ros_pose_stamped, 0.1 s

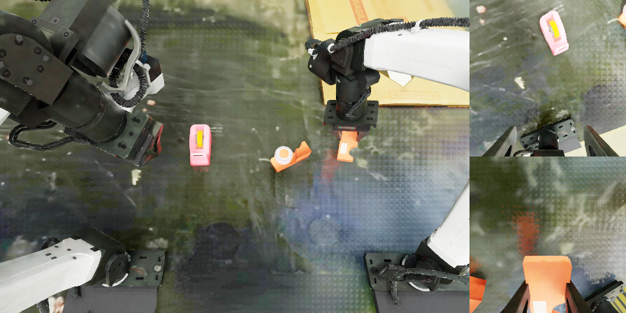R 290 -206 73, -14 -31 -94, -28 -90 34, 34. L 179 226 229, 22 -10 -97, -42 -91 0, 68. Camera -30 61 595, 45 1 -89, 1 -100 0
right_pose: {position: {x: 0.2896, y: -0.2055, z: 0.0730}, orientation: {x: 0.974, y: -0.149, z: -0.044, w: 0.166}}
right_gripper: {position: 0.0340}
left_pose: {position: {x: 0.1790, y: 0.2260, z: 0.2289}, orientation: {x: 0.970, y: -0.214, z: 0.117, w: 0.024}}
left_gripper: {position: 0.0679}

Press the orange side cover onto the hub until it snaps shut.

right_pose: {position: {x: 0.2839, y: -0.1771, z: 0.0989}, orientation: {x: 0.975, y: 0.123, z: -0.048, w: 0.178}}
right_gripper: {position: 0.0000}
left_pose: {position: {x: 0.1789, y: 0.2260, z: 0.2289}, orientation: {x: 0.970, y: -0.214, z: 0.117, w: 0.024}}
left_gripper: {position: 0.0692}
